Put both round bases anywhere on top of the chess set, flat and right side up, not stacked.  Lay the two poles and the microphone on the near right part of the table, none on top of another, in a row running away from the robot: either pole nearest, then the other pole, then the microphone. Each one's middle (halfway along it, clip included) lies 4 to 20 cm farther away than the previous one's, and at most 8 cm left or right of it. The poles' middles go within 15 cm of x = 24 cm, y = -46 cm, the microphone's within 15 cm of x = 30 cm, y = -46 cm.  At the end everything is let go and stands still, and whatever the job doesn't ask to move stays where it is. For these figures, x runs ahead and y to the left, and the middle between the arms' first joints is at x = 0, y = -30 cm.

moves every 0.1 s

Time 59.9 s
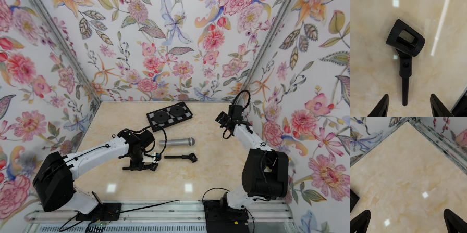C550 R582665381519573565579528445094 L453683319497600497508497400057

L501508505502500498500
L500508504
L500509503
L499510502
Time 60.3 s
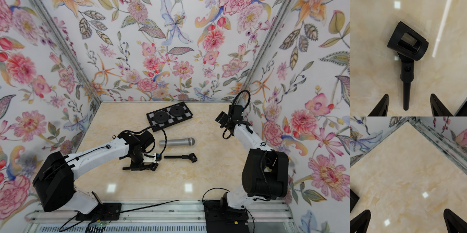C550 R582665381519573565579528445094 L454685320498600498508498400057

L499508502
L499505502
L499503502
L498503501
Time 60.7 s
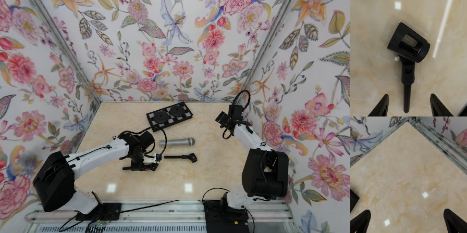C550 R582665381519573565579528445094 L454686320499600499508499400057

L498503501
L498503501
L498503501
L498503501
L498503501
L498503501
L498503500
L499502500
hold
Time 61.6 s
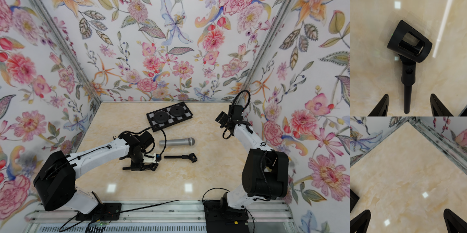C550 R582665381519573565579528445094 L453687321498600498508499400057

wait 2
L499512501500501500500
L497524502500503500500
L497530502500504500500
L500528504501503499500
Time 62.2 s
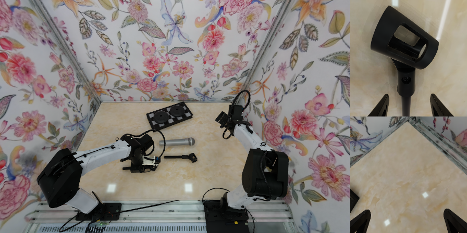C550 R582665381519573565579528445094 L451694320496600496506496400057

L504517506503502498500
L506510507503501497500
L505506505502501498500
L503505504
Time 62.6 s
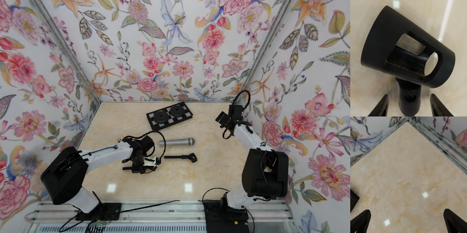C550 R582665381519573565579528445094 L452698321498600498505498400057

L502505501501500499460
L501505500501500499460
L501503500500500499460
L501503499500500500475
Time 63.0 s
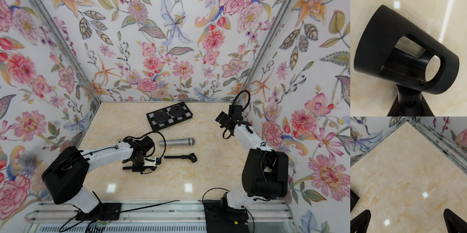C550 R582665381519574565579528445094 L452699321498600499505499400025

L500503499500500500476
L501503500500500500476
L501486499
L501469499
L505447499
L510428501
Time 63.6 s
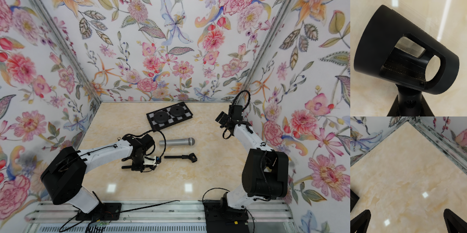C550 R582665381519574565579528445094 L453692322497600497505498400025

L522434497502501498490
L528451489
L533468481
L536482482497499502490
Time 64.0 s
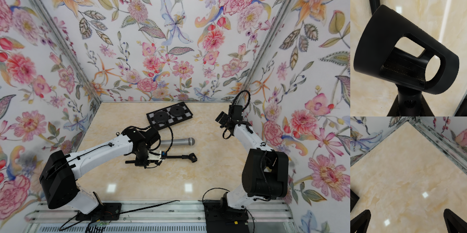C550 R582665381519574565579528445094 L463678321500600500501500400025

L540490486498498502490
L542494488
L531493491
L532492493
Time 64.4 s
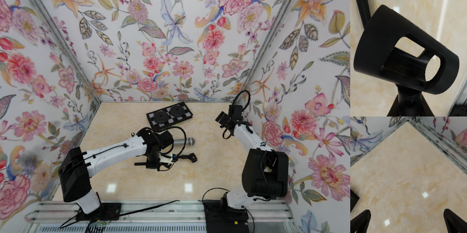C550 R582665381519574565579528445094 L475678318498600499500499400025

L535491492500498499490
L544492492
L535494491
L534494490
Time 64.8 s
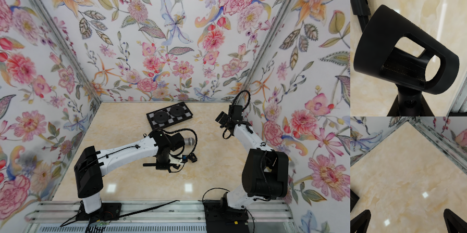C550 R582665381519574565579528445094 L486678317498600499500499400025

L534493490
L544492490
L534494490
L532498488499499501490
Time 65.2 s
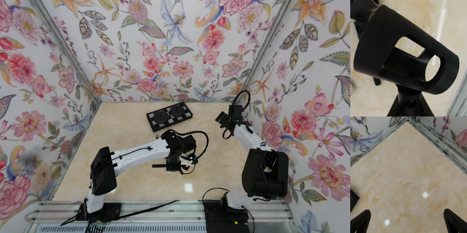C550 R582665381519574565579528445094 L499678315499600500500500400025

L531501488
L539503489
L529516489500500500490
L515522489
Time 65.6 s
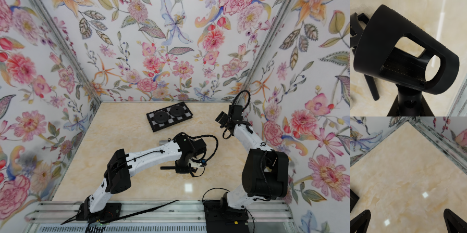C550 R582665381519574565579528445094 L508682313498600499499499400025

L505523492
L506522496
L508516498
L508514499
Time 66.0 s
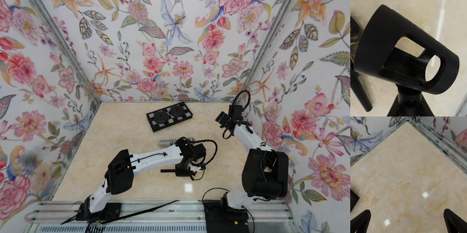C550 R582665381519574565579528445094 L508689312497600499499499400025

L507513499
L506512498
L505511497
L504511497
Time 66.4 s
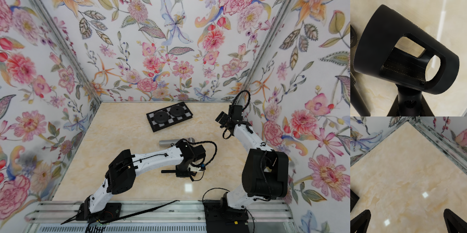C550 R582665381519574565579528445094 L509692312497600499499499400025

L504510497
L504510497
L504507497
L504505497
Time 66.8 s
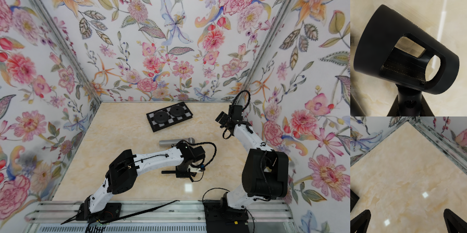C550 R582665381519574565579528445094 L509695312498600499499499400025

L503502497
L503501497
L502501497
L502501497
L502501497
L502501496
L502501496
L502501496
L502501496
L502501496
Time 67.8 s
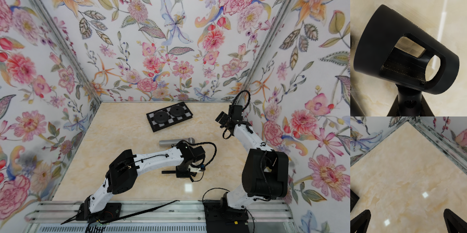C550 R582665381519574565579528445094 L509695313498600499500499400025

L502501497
L502501497
L501501498
hold
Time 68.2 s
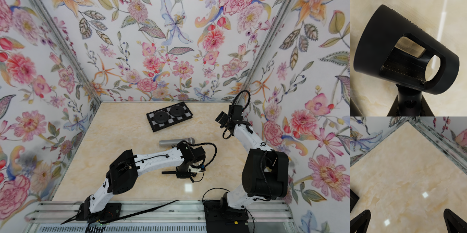C550 R582665381519574565579528445094 L509695312498600499500499400025

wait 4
L501503499
L501506499
L501509499
L501511499
L501510500
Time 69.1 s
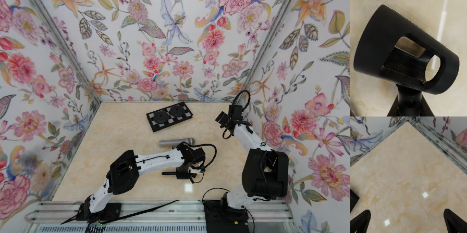C550 R582665381519574565579528445094 L509698312498600499500499400025

L501509500
L502505501500500500524
L501501501500500500524
L501498501500500500521
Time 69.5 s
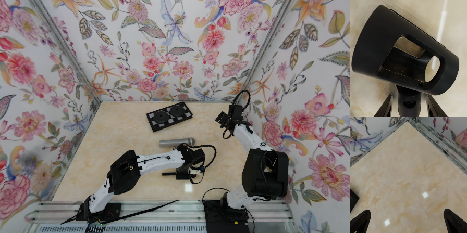C550 R582665381519574565579528445094 L509699311497600499500499400047

L501497501
L501479501
L501462501
L491442501500499499540
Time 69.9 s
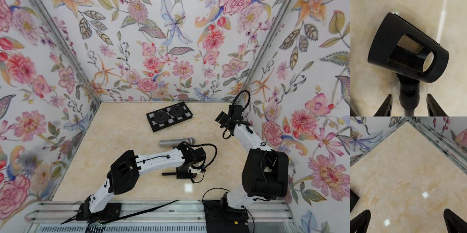C550 R582665381519574565579528445094 L510695312498600499500499400056

L479431500500497499540
L462440498500496500529
L456447498500495499508
L451459501500495499505
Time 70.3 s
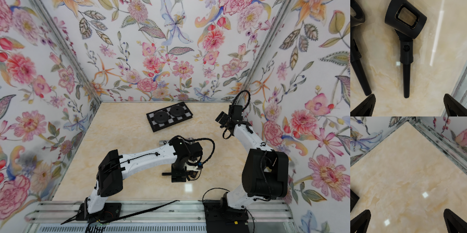C550 R582665381519574565579528445094 L501680310498600499502499400093

L461474502500495500500
L462481502500496499500
L461483501500497499500
L455481501501496498500
